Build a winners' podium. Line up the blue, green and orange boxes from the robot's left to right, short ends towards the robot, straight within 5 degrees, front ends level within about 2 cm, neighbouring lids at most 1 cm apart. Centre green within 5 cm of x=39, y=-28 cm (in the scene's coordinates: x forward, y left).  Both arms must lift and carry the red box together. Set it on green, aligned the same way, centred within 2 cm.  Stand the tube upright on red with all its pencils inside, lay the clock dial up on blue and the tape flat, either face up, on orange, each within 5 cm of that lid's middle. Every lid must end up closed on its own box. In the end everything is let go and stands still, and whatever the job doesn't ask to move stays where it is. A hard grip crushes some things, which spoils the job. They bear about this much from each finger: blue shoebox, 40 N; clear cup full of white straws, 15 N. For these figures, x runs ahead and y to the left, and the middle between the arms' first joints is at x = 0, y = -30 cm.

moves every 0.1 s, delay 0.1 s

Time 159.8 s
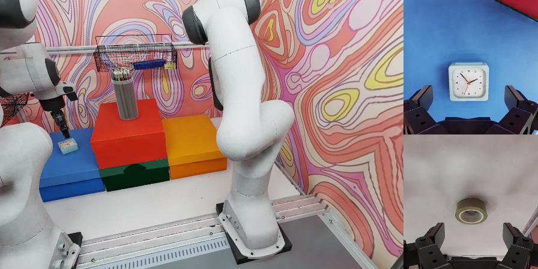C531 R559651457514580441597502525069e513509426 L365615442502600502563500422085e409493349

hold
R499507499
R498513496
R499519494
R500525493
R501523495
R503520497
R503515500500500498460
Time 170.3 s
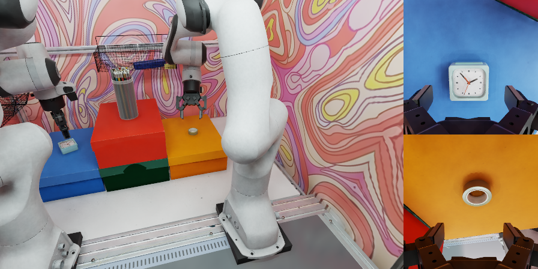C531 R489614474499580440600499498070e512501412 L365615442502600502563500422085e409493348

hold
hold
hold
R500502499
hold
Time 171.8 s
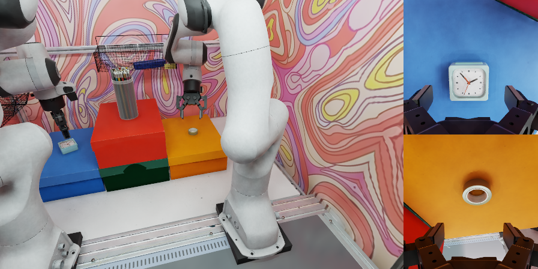C531 R489614474499580440600500497070e513501412 L365615442502600502563500422085e409493348

done
